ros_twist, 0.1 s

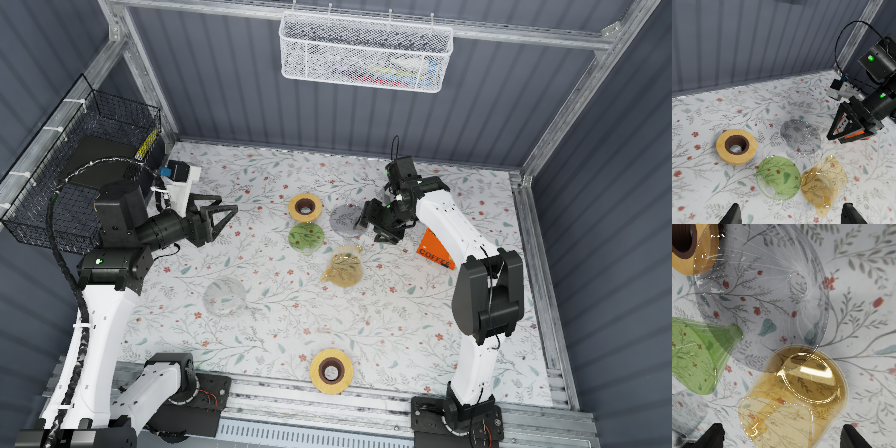R 386 -75 135, 9 48 -87, -14 -86 -49, 61. L 288 219 337, 72 -62 -30, -55 -78 30, 50. Camera -124 -23 956, 54 3 -84, 10 -100 3

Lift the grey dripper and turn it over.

right_twist: {linear: {x: 0.006, y: -0.026, z: 0.000}, angular: {x: 0.01, y: 0.06, z: -0.11}}
right_gripper: {position: 0.062}
left_twist: {linear: {x: 0.000, y: 0.000, z: 0.000}, angular: {x: 0.00, y: 0.00, z: 0.00}}
left_gripper: {position: 0.052}
